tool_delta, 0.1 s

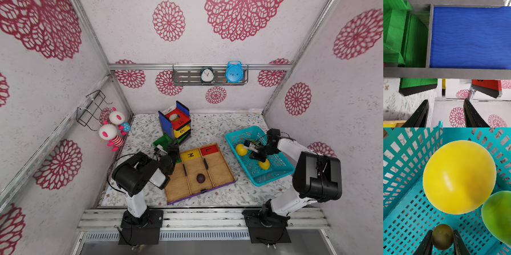R 385 752 387, -28 94 20, 49 -4 87, 27. L -93 668 436, 18 1 98, -1 -100 1, 48. Camera 800, 0 77 64, 100 0 0

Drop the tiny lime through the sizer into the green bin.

R520501441501500500496 L500500500500500500501
